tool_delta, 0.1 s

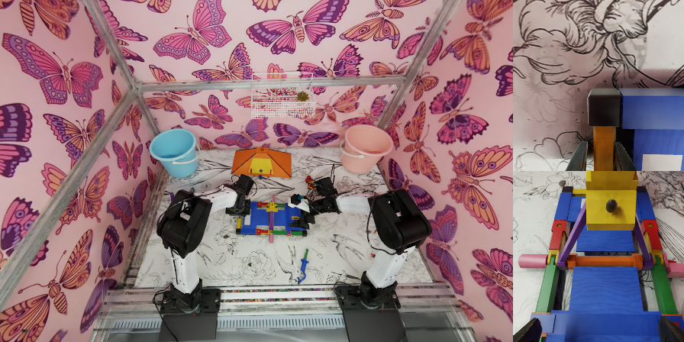R 130 815 419, -82 57 2, 2 0 100, 87. L -92 858 462, -2 96 27, 100 3 -4, 20. Camera 872, -1 78 63, 100 2 0

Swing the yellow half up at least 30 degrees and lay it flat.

R496504509498500502503 L507499494502503499499
